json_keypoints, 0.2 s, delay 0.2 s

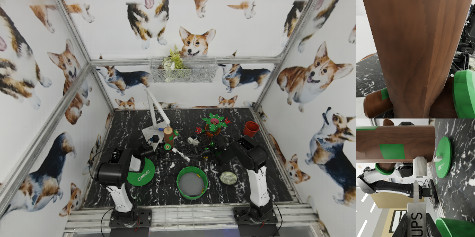R 275 24 119, -22 97 0, 2 1 -100, 23. L 337 119 134, 37 -93 -7, -93 -37 1, 50. Camera -129 70 893, 66 -1 -75, -2 -100 -1
{"right": {"points": [301.4, -92.9, 118.9, 274.2, 24.0, 140.5, 275.1, 24.2, 97.6]}, "left": {"points": [292.9, 230.8, 142.3, 304.1, 106.5, 134.3, 369.6, 132.4, 134.0]}}

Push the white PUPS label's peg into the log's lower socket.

{"right": {"points": [302.0, -92.5, 115.5, 275.1, 24.6, 131.3, 275.3, 24.4, 98.4]}, "left": {"points": [293.2, 230.8, 142.1, 309.5, 108.5, 134.3, 364.7, 130.3, 134.0]}}
